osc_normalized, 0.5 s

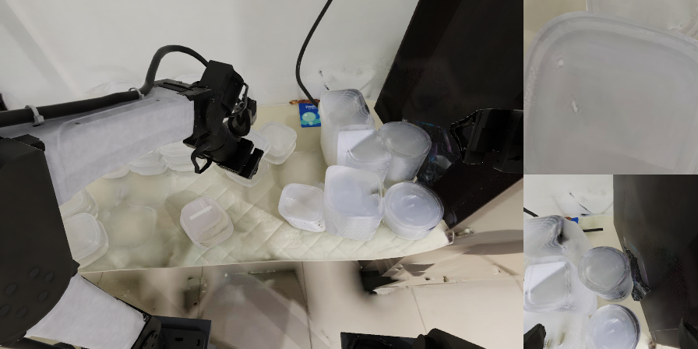R 278 -271 297, 82 2 -58, 2 -100 -2, 92. L 353 110 99, 32 -15 -93, -39 -92 1, 88. Camera 1 14 568, 57 6 -82, 8 -100 -2

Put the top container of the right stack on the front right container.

[0.000, 0.000, 0.000, 0.000, 0.000, 0.000, -1.00, -0.030, 0.002, -0.089, -0.005, -0.011, 0.004, -0.84]
